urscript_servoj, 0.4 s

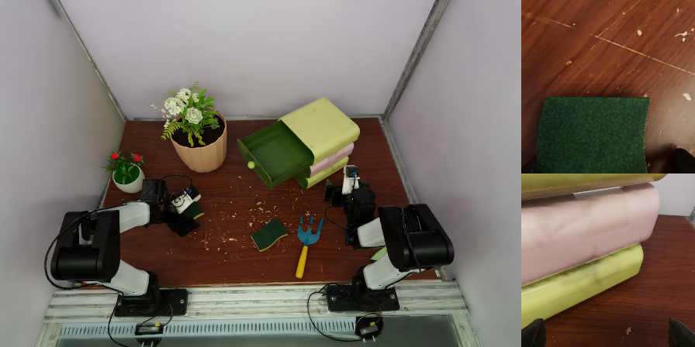R joints 3 88 11 61 3 -2, 356 -296 93, 94 0 -34, 1 -100 4, 89. L joints -1 86 31 -12 22 44, 277 234 14, 33 -40 -86, -77 -64 0, 87. Camera -157 -12 920, 56 -1 -83, -2 -100 -1
servoj([0.0561, 1.5350, 0.1913, 1.0711, 0.0503, -0.0411]) # right
rq_move(0) # right
servoj([-0.0087, 1.5025, 0.5433, -0.2095, 0.3922, 0.7700]) # left
rq_move(5) # left

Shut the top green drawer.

servoj([-0.0075, 1.4927, 0.5410, -0.2115, 0.3945, 0.7731]) # left
rq_move(1) # left
